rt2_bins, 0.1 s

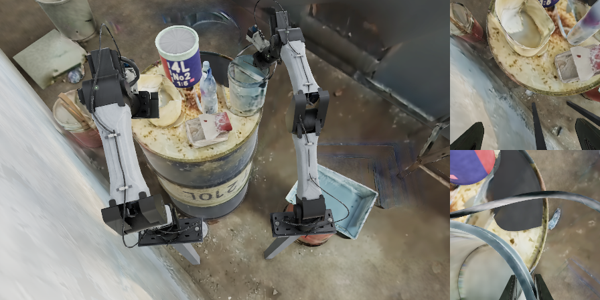R 580 -121 1036, 46 33 -83, 60 -80 1, 18. L 276 264 1188, 48 1 -88, -1 -100 -1, 92. Camera -198 48 1816, 46 -3 -89, -6 -100 -1

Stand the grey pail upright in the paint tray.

0 126 119 129 128 128 130 255 128 128 128 128 128 128 0
